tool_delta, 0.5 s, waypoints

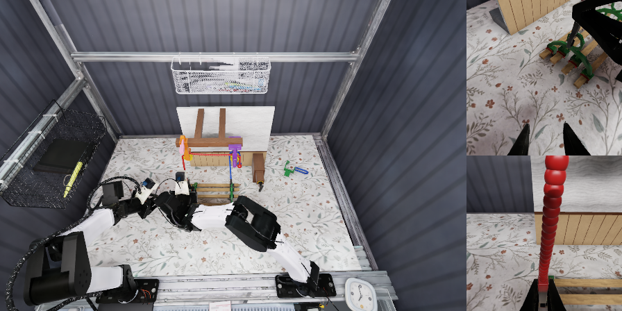R -192 766 494, -1 25 97, 100 0 1, 8. L -312 805 434, 55 62 57, 72 0 -70, 31. Camera 891, 0 77 64, 100 0 0

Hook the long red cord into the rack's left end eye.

R498507498500506499492 L500500500500500499501
